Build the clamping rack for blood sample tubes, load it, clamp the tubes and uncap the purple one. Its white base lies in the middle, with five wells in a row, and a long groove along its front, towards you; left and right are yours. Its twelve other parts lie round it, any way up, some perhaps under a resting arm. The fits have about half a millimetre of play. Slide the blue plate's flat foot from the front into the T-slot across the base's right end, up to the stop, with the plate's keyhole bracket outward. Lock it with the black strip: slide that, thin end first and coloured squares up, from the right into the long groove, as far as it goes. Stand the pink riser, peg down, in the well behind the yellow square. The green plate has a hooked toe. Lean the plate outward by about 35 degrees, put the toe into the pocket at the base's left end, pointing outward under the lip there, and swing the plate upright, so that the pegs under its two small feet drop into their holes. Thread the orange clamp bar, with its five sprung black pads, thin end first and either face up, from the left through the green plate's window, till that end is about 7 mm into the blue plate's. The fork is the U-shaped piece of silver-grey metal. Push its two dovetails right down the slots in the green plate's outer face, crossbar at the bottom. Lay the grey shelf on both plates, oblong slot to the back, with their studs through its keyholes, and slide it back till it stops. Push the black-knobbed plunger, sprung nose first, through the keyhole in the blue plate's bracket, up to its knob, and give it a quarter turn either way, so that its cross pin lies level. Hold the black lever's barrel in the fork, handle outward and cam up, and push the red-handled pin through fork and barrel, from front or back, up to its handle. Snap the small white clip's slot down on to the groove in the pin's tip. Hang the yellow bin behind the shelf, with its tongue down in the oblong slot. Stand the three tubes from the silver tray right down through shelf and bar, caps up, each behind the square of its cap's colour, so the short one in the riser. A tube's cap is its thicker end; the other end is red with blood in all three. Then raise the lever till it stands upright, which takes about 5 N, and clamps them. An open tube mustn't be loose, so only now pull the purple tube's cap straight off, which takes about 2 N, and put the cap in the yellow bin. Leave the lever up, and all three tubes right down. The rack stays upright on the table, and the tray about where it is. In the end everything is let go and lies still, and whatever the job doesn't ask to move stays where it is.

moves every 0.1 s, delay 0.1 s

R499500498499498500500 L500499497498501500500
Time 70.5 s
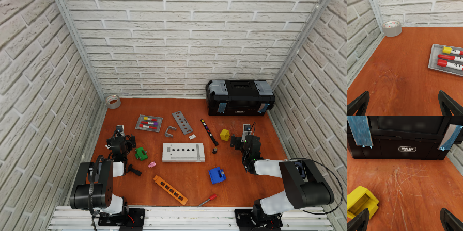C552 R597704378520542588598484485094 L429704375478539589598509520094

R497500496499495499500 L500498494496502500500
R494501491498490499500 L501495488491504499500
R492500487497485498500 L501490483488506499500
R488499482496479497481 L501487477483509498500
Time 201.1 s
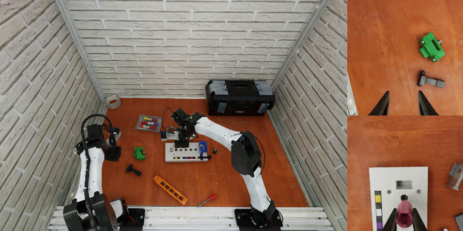C552 R503708363467594500498499600020 L430695343507593537598499482038

R500502500
R500504500499500499490
R500507499
R500508499
R501506498
R501504499
R501504499
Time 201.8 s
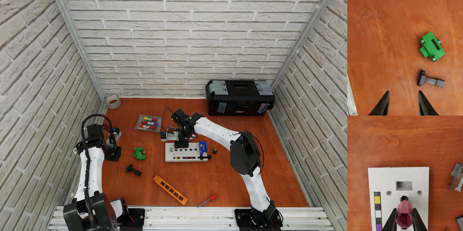C552 R503709363467594500498500600020 L430695343508593536598499481038

R501504499
R501504499
R501504499
R501504499
R501504499
R501504498
R501503499
R501502499
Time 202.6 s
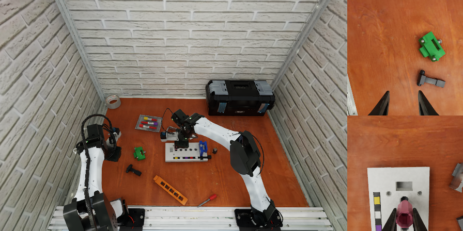C552 R503710362467594500498500600020 L430695343508593536598499481038

hold
hold
hold
hold
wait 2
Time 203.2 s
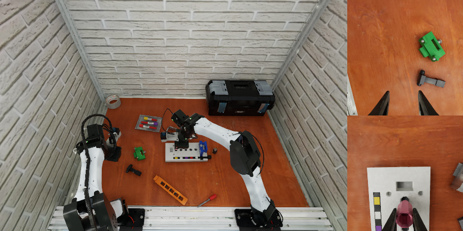C552 R503711362467595499498500600020 L430695343508593536598499481038

hold
hold
R500501500
R500504500
R500503500
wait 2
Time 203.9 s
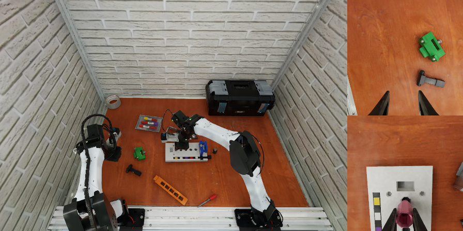C552 R503712362468595499498500600020 L430695343508593536598499481038

hold
R499502500
R499504500
R500504500
R500503500
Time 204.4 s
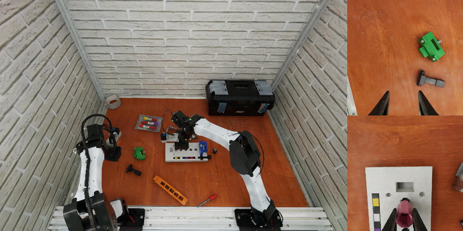C552 R503712362467595500498500600020 L430695343508593536598499481038

hold
hold
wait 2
R500503500499500501490
R499504500500500503490
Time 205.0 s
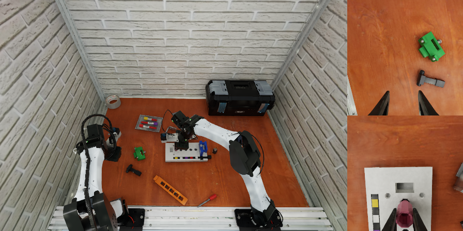C552 R503713362467594500498500600020 L430695343508593536598499481038

R499504500
hold
R500495500
R500494500
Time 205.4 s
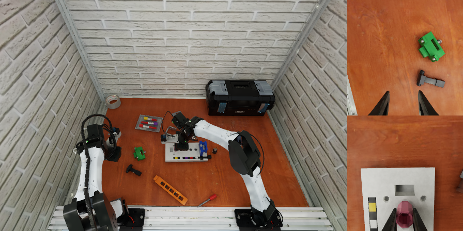C552 R503715362466594500498499600020 L430695343508593536598499481038

R500494500
R500495500
R500495500
R500495500
R499495499
R499495499
R499495499
R500495500
R500495500
R499495499
R499495499
R499495499
R499495499
R499495499
R499495499
R499495499
R499495499
R499495499
